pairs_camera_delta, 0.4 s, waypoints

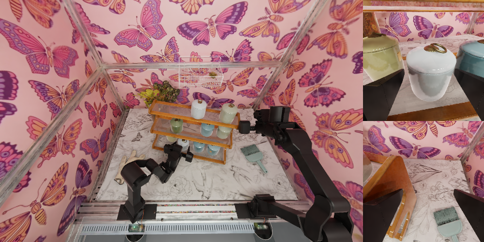R 365 15 657, -4 -17 98, 100 -4 3, 86. L 5 159 818, 36 -55 76, 93 28 -24, 86. Camera 800, -1 -63 -77

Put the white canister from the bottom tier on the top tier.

R: rotation rx=+0.2 ry=+0.0 rz=+0.0 | L: position x=+3 y=-5 z=+3 rotation rx=+0.1 ry=+0.1 rz=+0.0 grip=-28
